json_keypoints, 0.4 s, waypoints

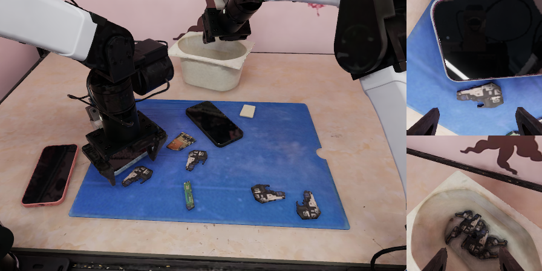R 562 -9 133, 63 32 -71, 37 -93 -9, 55. L 196 145 41, 0 1 -100, 70 -71 -1, 82. Camera -154 -1 445, 74 3 -68, 4 -100 0
{"right": {"points": [486.3, -47.3, 218.3, 548.1, 25.2, 136.3, 575.5, -44.0, 129.9]}, "left": {"points": [196.3, 144.3, 161.5, 231.6, 108.9, 41.1, 160.1, 181.3, 41.8]}}

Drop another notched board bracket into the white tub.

{"right": {"points": [485.8, -47.5, 217.8, 547.1, 24.9, 135.3, 574.7, -44.6, 128.9]}, "left": {"points": [195.7, 144.7, 126.7, 230.7, 108.6, 6.3, 158.6, 180.6, 7.0]}}
